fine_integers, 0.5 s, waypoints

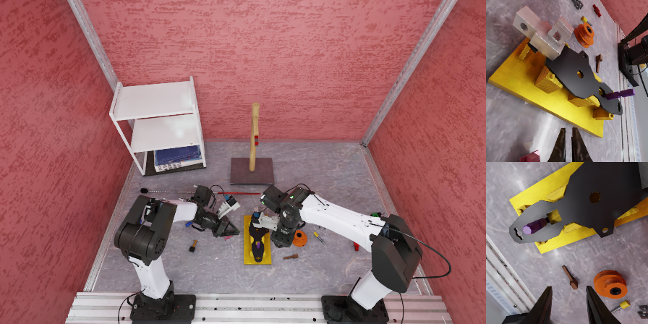R 191 -74 97, -7 8 -99, 92 -39 -10, 36. L 243 79 48, -14 -85 -51, -72 -27 64, 7. Camera -116 57 901, 63 0 -77, 1 -100 1
19131,-7445,9739,-25312,-16692,232,3562,24298,7905,4784,19177,-9143,3374,654

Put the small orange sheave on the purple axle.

22556,-12304,8470,-28692,-11757,-326,5670,22867,9651,6272,16276,-12977,7470,708
